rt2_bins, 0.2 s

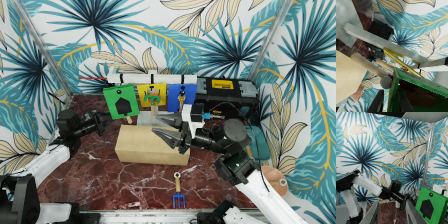R 169 -47 493, 21 95 22, 97 -22 4, 40. L 378 165 250, 62 -77 -15, 39 13 91, 24. Camera -108 -64 896, 62 -2 -78, 0 -100 2

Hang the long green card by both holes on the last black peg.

0 128 128 128 128 128 128 149 128 128 128 128 128 128 191
